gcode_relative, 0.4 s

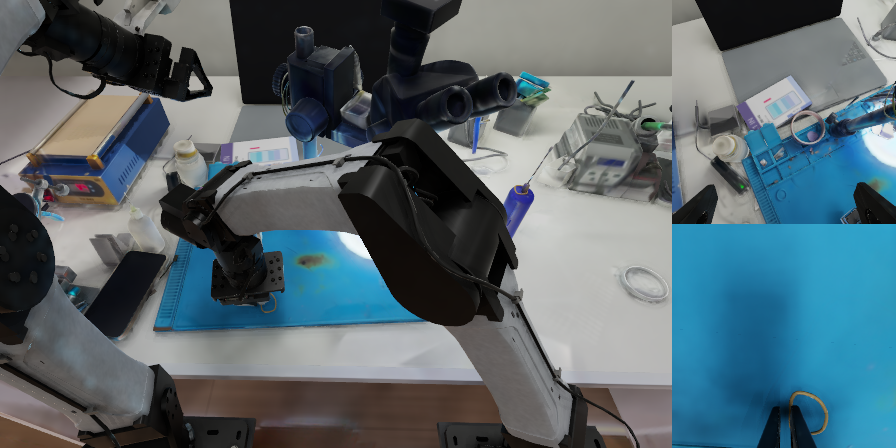R 215 146 22, 8 2 -100, 16 -99 -1, 9. L 414 249 292, 64 -28 -71, -38 -92 1, 94. Camera -83 5 552, 66 2 -75, 2 -100 -1

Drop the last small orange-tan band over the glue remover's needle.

T1 G91 G1 X0.2 Y0.8 Z3.3 A0.0 B0.0 C0.1 S0.0
T2 G91 G1 X0.0 Y0.0 Z0.0 A0.0 B0.0 C0.0 S94.6
